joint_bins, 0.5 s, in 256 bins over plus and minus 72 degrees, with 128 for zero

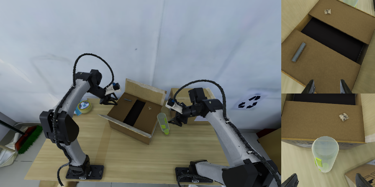R joints 9 72 72 -65 -32 -54, 256 -177 230, 26 58 -77, 94 -35 5, 84. L joints -6 102 104 -83 43 73, 335 160 248, 3 -69 -72, -99 -11 6, 39. Camera -109 11 810, 68 0 -74, 2 -100 2

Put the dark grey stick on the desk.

107 123 94 149 101 115 229 128 128 128 128 128 128 109
